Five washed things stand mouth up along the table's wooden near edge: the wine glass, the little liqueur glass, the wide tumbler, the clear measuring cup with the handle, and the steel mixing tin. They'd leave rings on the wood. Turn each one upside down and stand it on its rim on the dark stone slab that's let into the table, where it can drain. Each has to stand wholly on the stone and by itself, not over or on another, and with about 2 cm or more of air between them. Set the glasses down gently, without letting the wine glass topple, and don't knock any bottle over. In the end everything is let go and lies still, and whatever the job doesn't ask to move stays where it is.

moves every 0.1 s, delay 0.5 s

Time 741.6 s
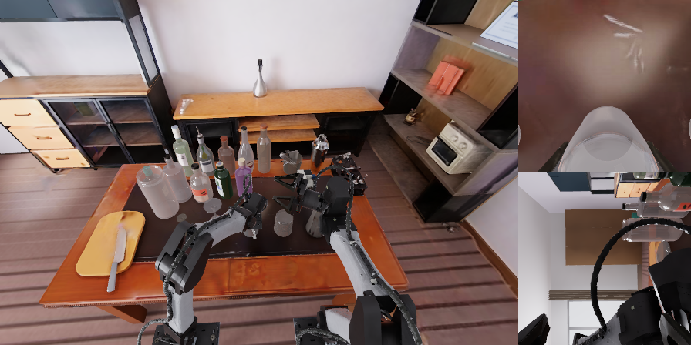C546 R512632360408502538502600500093 L490706373500586551600498504061

L500500499500500500533
L500500500500500500528
hold
hold
hold
hold
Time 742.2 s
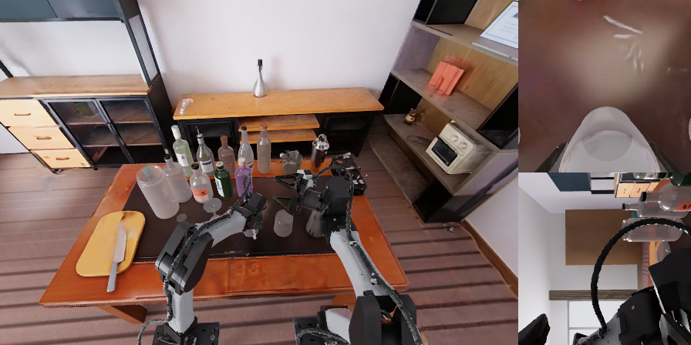C546 R512632360408502538502600500093 L490706373500586551600498504091

hold
L500499499
L500497499
L500486499
L499475499
L500458499
L500445498
L499436491
L498434483
L496440474
L495447470
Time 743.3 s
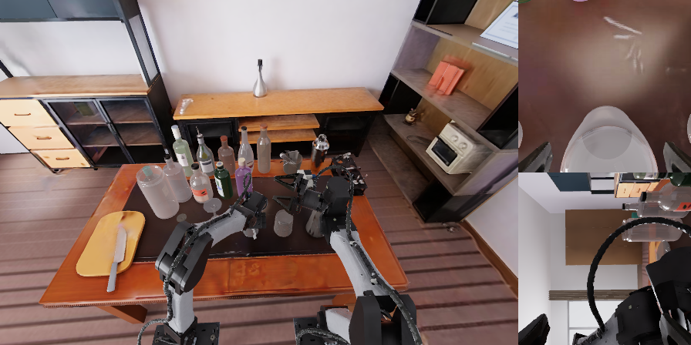C546 R512632359408502538502600500093 L491703374499587550600498504092

L493462473497498502500
L492474479497498502500
L492485486498498502500
L493490490
L495489493
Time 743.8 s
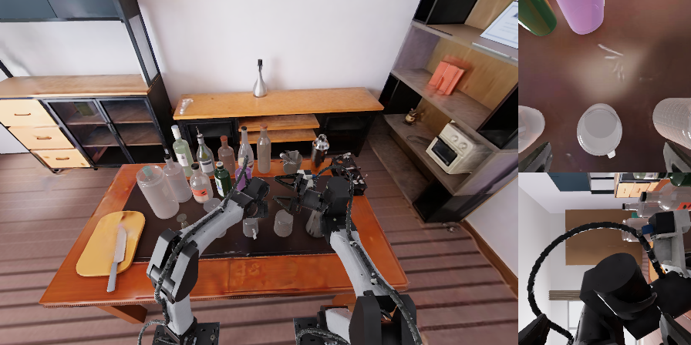C546 R512632359408502538502600500093 L493680371502585553600496502092

L497488495
L497488496
L498488498
L498489499
L498490499
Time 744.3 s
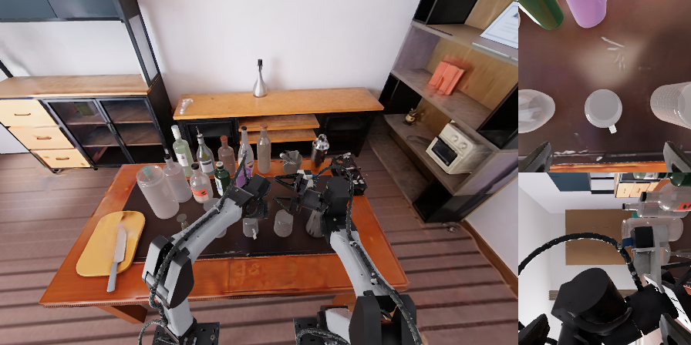C546 R512632359408502538502600500093 L492676367500587549600499502092

L498490499
L499491499
L499491499
L499491499
L499491499
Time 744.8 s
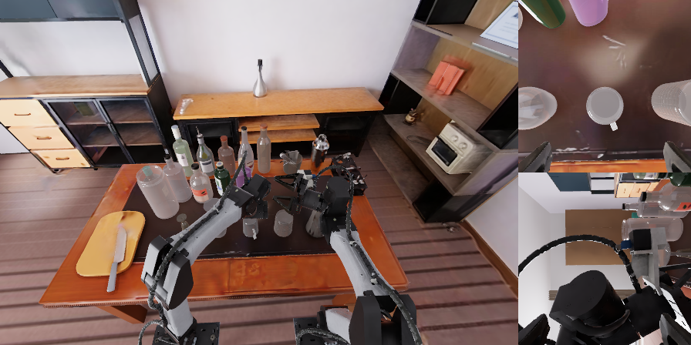C546 R512632359408502538502600500093 L491676366499587549600499503092

L499491499
L499491499
L499493500
L499497500
hold
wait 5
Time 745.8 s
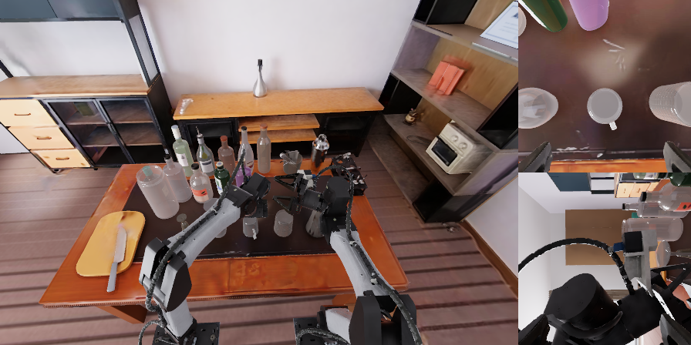C546 R512632359408502538502600500093 L491673366500586551600498504092

hold
hold
hold
hold
hold
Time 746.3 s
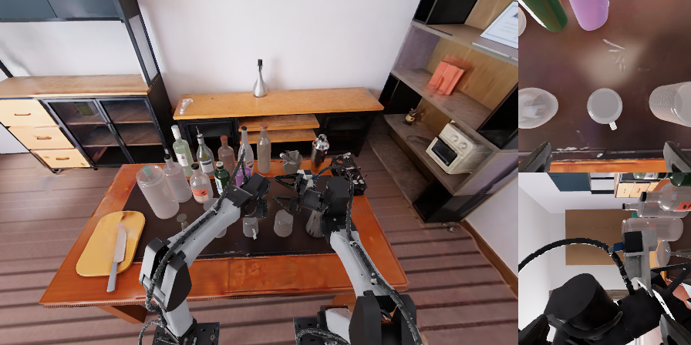C546 R512632359408502538502600500093 L491673366500586551600498504092

hold
hold
hold
hold
hold
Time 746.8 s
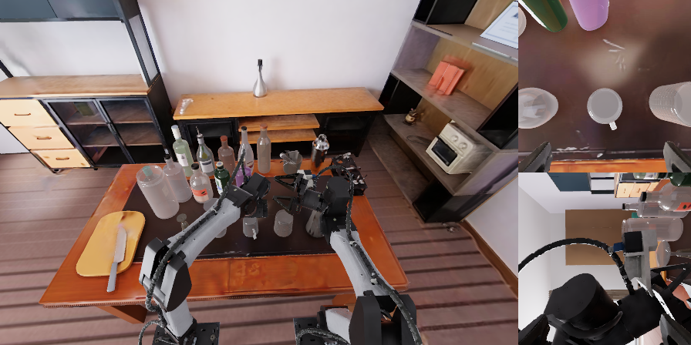C546 R512632359408502538502600500093 L491673366500586551600498504092

done
